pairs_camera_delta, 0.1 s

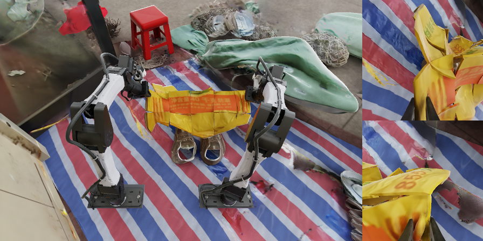R 327 -113 948, -14 2 99, 97 18 13, 18. L -159 -121 928, 41 17 89, 91 -9 -40, 11. Camera 1020, 1 -55 -83

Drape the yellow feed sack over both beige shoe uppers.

R: position x=+2 y=+37 z=-16 rotation rx=-2.3 ry=+0.8 rz=-0.5 grip=-18 | L: position x=-1 y=+24 z=-17 rotation rx=-0.2 ry=+0.7 rz=-0.5 grip=-11
